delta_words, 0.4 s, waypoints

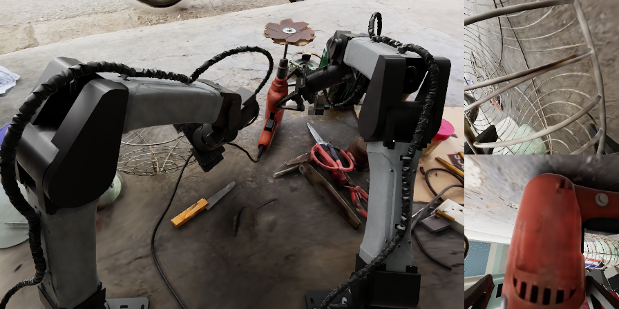R 150 434 605, -77 60 23, -22 10 -97, 93. L -104 470 428, -48 76 44, 54 65 -53, 93. Camera 551, 0 76 65, 100 -1 0

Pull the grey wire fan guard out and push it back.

R right 34 up 18 near 13 tipnear 2 L right 2 away 2 tipaway 1
